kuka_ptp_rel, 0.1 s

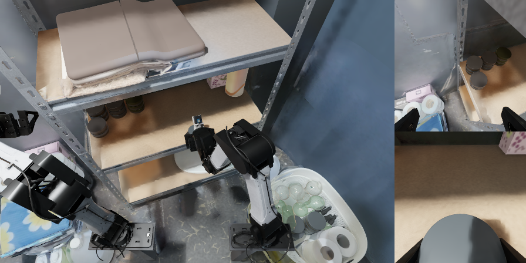R joints 34 119 40 50 18 7, 413 -17 369, 86 21 -46, 25 -97 3, 78. L joints 65 91 94 -60 49 48, 274 506 661, 84 -1 -55, 1 -100 2, 95. Camera -139 -16 1195, 56 0 -83, 0 -100 0

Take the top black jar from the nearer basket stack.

R: PTP_REL {A1 0.00, A2 2.10, A3 1.15, A4 1.53, A5 -0.74, A6 -0.41}
R: GRIP(66.3)
